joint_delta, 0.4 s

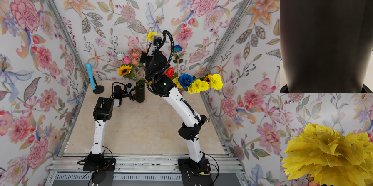R joints 47 121 149 -7 47 -7, 446 -4 574, 97 -3 25, 1 -99 -15, 3. L joints -10 142 87 55 65 -1, 529 61 112, 26 -96 -1, -96 -26 1, 86. Camera -117 55 881, 63 -1 -77, 0 -100 1

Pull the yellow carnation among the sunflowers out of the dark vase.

R501501497500503499497 L500500500500500500494
